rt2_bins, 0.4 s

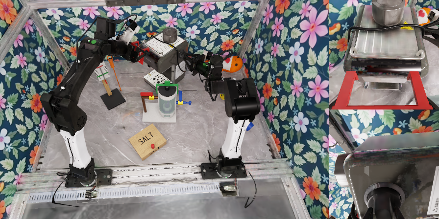R 522 -175 225, 75 66 0, -4 5 -100, 20. L 481 58 321, 55 -61 -57, -73 -68 2, 84. Camera -188 -35 875, 53 -2 -85, -5 -100 -1

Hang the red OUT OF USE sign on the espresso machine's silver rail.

0 128 128 128 128 128 128 228 130 126 126 129 129 128 58
